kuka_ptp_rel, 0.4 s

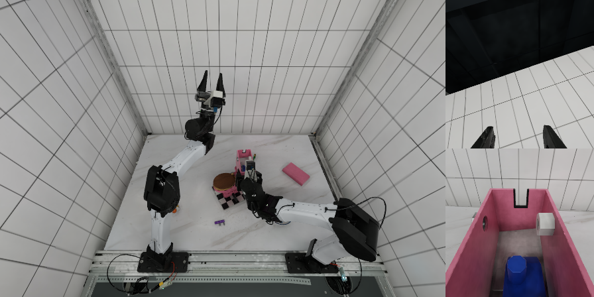R joints 56 88 45 21 49 18, 330 -43 191, 96 9 -25, 8 -100 -2, 63. L joints -25 116 104 72 -2 37, 465 92 573, 47 -18 86, 15 -95 -28, 45. Camera -119 57 882, 64 1 -76, 0 -100 0

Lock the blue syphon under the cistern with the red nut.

R: PTP_REL {A1 0.00, A2 -0.15, A3 -0.10, A4 -0.07, A5 -0.01, A6 -0.03}
R: GRIP(21.5)
L: GRIP(44.5)
